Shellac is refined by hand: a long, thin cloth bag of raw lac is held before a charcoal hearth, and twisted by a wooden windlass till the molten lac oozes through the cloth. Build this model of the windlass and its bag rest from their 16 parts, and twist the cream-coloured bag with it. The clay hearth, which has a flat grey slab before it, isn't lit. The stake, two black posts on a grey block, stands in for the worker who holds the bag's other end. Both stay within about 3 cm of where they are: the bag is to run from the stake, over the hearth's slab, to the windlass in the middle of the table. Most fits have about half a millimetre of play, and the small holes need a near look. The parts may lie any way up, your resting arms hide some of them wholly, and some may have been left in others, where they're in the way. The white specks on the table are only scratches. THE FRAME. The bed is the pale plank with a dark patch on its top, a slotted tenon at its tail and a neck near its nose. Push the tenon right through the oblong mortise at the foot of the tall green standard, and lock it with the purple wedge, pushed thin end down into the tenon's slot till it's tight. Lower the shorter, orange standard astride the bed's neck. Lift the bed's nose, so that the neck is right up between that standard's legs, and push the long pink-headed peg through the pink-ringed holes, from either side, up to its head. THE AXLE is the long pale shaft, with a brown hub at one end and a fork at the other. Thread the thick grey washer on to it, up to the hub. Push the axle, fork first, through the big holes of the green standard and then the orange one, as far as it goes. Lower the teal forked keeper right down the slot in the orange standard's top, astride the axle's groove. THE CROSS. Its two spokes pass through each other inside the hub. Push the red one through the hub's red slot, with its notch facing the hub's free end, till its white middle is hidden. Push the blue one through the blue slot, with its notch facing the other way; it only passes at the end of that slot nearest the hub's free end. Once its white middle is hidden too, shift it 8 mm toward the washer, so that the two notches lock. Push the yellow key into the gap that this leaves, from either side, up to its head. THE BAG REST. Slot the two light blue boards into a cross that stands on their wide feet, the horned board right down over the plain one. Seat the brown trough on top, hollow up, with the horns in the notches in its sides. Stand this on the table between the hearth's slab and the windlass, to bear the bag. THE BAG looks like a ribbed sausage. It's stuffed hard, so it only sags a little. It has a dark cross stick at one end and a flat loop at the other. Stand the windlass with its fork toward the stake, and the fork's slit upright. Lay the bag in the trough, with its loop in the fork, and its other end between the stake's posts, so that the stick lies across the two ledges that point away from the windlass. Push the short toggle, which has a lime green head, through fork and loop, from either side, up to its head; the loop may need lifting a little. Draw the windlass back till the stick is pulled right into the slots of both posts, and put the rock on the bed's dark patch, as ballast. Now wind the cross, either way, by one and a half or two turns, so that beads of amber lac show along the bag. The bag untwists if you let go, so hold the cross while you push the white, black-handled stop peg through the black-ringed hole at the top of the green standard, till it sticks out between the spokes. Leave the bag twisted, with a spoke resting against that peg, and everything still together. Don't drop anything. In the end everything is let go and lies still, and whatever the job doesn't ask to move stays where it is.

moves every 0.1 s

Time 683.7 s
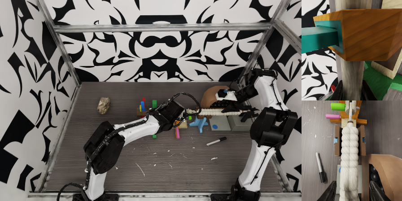C551 R590679383446584506497491600051 L515689381499565576502576435026

L495497502502498499490
L495500503
L495500503
L495500503
L495500503
L495500502
L495500502
L495500502
L495500503
L495500502
L495500502
L495500502
L495500503
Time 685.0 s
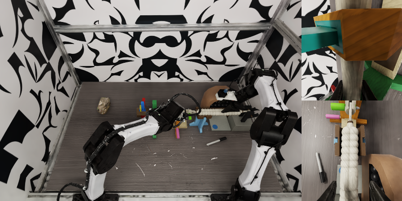C551 R590679383446584506497491600051 L515689381500564577502577436026

L495499503
L495500503
L498500501501499500490
L501501499500500500490
L501501499500500500519
L501501499500500500519
L502501500500501499514
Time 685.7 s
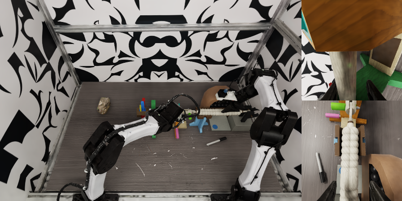C551 R590679383446584506497491600051 L513690380496566575500575434044

L509496503502501496500
L509496503502501496500
L508496502502501496500
L508491496502501496500
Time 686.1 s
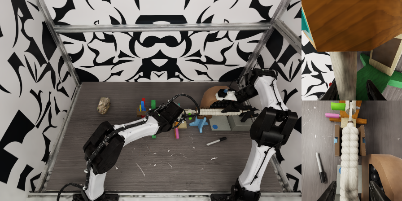C551 R590679383446584506497491600051 L513690380496565576500576435044

L508486489502501496500
L508477478501501497500
L507469469501501497500
L507473474501502498500
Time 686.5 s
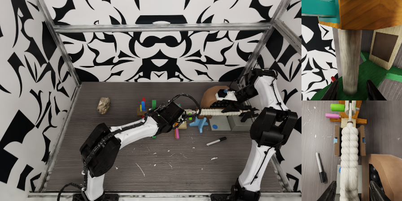C551 R590679383446584506497491600051 L512685376496564576502576436044

L508482481500502498500
L509494488499503499500
L510499491499504499500
L513498492499504498500
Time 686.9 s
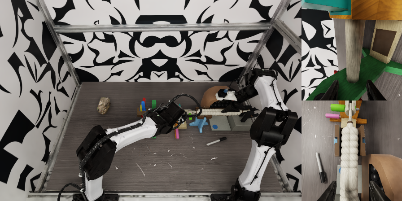C551 R590679383446584506497491600051 L511683374494564576503577436044

L513498492500504498500
L512498493500504498500
L509497496500503498500
L505498499
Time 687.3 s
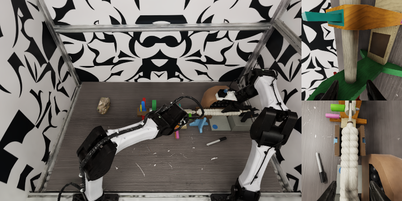C551 R590679383446584506497491600051 L513683373496564577501577436044

L504498500
L503497500
L503497500
L502497501
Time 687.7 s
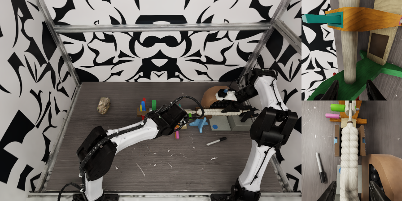C551 R590679383446584506497491600051 L514683372497565576502576435044

L502497501
L502498501
L501498501
hold
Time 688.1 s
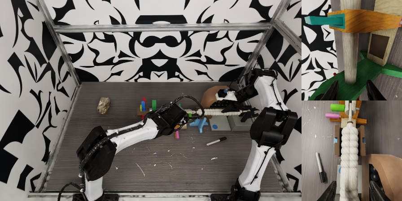C551 R590679383446584506497491600051 L514682373498565576502576436044

hold
L500488500
L500477500
R496500498500503501500 L500463500
R493499497500505501500 L498455499
R490499494500507502500 L496454497
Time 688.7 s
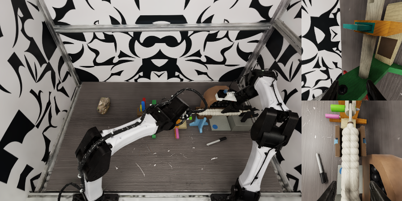C551 R590679382446584507499490600051 L516670374501562578505578438044

R491498497500505501500 L494472495497500504500
R488498496501509502500 L491476495496500505500
R485499495501513503500 L489477494495500506500
R482500491500516504500 L490468496496500505500
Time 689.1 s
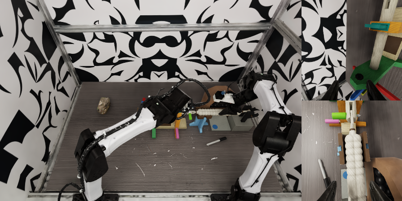C551 R586678379446584511506491599051 L515657373501562579506578438044

R487497498502513504500 L492478498497500504500
R487497501502514504500 L487484499496498503500
R486500500501516504500 L482489500495497503500
R481501495500518505500 L479478503496496500500
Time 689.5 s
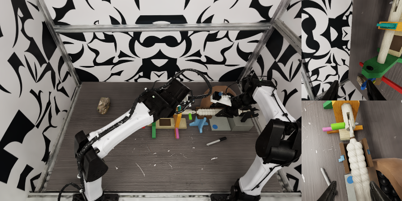C551 R581677376446582519519490598051 L513645373503561579508579439044

R479498494502520505500 L470476508498494494500
R479495496503522505500 L463482509499492490500
R483497499503521504500 L464491507499493490500
R483499500502523504500 L462495508500492486500
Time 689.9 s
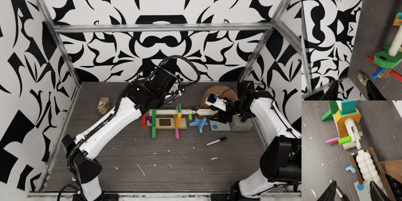C551 R573675370446579529536490593051 L502637375503559580520578441044

R483503499502525504500 L464498511502492483500
R488504501501522503500 L473502512501493485500
R488504502502523503500 L473502514503493483500
R487505504503525503500 L473502516504493481500
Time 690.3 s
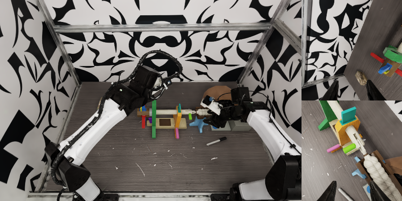C551 R567676365450578539552491585051 L491635378505557582536576445044

R490508503502522502500 L476505513503494484500
R487509502503524503500 L473501515504493482500
R487510504505527503500 L473499516505493480500
R491511504504523503500 L477502514504494483500
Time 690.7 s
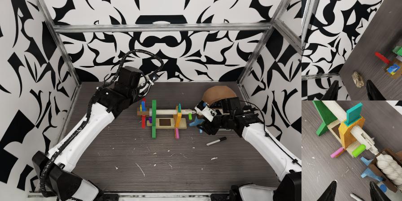C551 R560680359456577545565493575051 L480636381507553585552570452044

R489513505505525504489 L472501515504493482500
R489516507506528504489 L472500515505494480500
R491516506506524503494 L477503513504495483500
R490517506506525504481 L474502514504494483500
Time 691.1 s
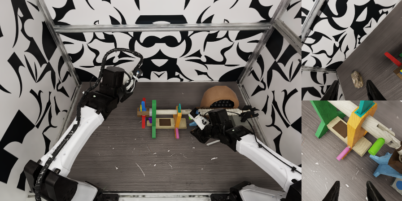C551 R554688355463577552577494564037 L469635384507548587567563460044

R491517509508528505481 L476501515505495481500
R490518507508526505490 L478503513504496483500
R489520505508526505488 L472505514504494482500
R489521507509529506488 L473506514505495481500
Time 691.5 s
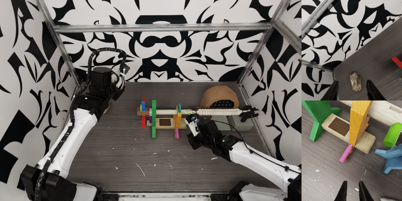C551 R549696351471576559587495550014 L459636387508543590579553468044

R491521508508527506494 L475507513504495482500
R490524505507527506489 L472512514505495482500
R489523505509529507489 L472515514506495481500
R490520504509527506500 L474517513505495483500
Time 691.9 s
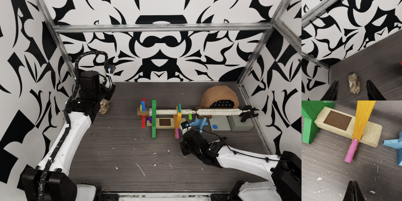C551 R542706347481575563594495533000 L448640390507539592589540476044

R491521502509527506500 L477522513505496484500
R493519504509527507500 L480525513506497485500
R491521503509527507500 L478533513506496485500
R494512506509522506500 L484523511505497489500
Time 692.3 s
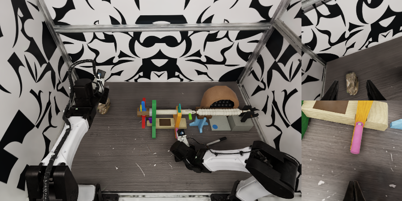C551 R539716343493575566599495516000 L441649392506536593594528483044

R496500517510517506500 L488523511505498490522
R498492525510514506500 L490528512505499491522
R498494529509511505500 L486544511502498491511
R500497524507509503500 L489540510500498494500
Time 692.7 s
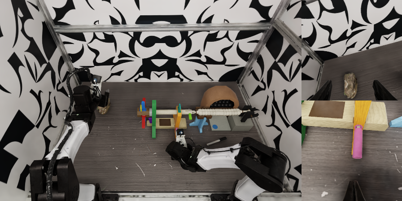C551 R537716346496572569600499507000 L437658393507532594597521486065

R501497517507507501500 L490537510501499494509
R501496512506506501500 L490534509504499494509
R501496511506505501500 L486544509503498493505
R502496511506505500500 L489538507501498495500
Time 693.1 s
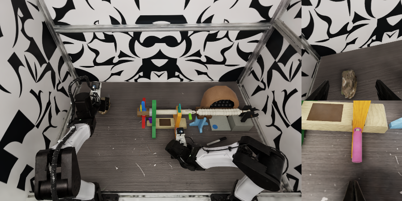C551 R537716347496572570600500506000 L434669395506531595598516488074

R502497510506505500500 L490536507502498495510
R502497509505504500500 L489533507504498494510
R502497507504503500500 L485543507504498493505
R501497504502502500500 L488538505501498495500
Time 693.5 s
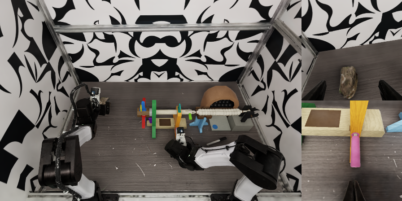C551 R537716349498569573600500502000 L431680396505530595599511491083

R501498502 L489535504502498495506
L490532505504498495506
R501502499 L487540505504498494500
R501502499 L488539502501498494500
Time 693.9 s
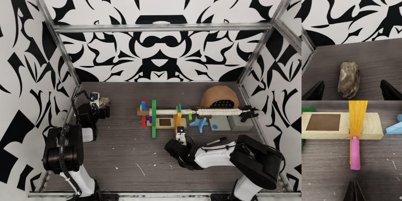C551 R537715350499568574600500501000 L428691398504529596600507493089

R501502499 L490531501502499495500
R501502499 L492521502504499496500
R501502499 L493523501503499496500
R501502498 L493526499501499496500
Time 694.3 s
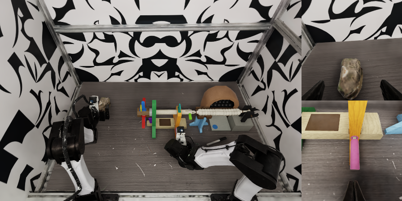C551 R537715350499568573600500501000 L426696399504525597600504495089

R500502498 L494524498500499497500
R500502498 L494521497
R500501499 L495521497
L495522496499499497500
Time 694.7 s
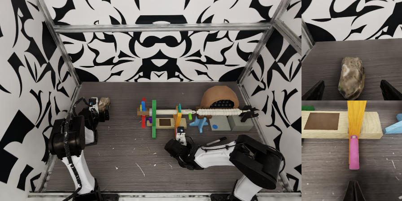C551 R537715350500568573600499501000 L425699400504523597600503495089

L495523496498499497500
L495524496498499497500
L495520496498500498500
L496518496497500498500
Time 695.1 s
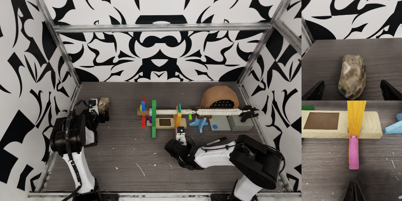C551 R537715350500568573600499501000 L424701400504523597600501496089

L497515496497500498500
L498515496497500498500
L498515496
L498514496
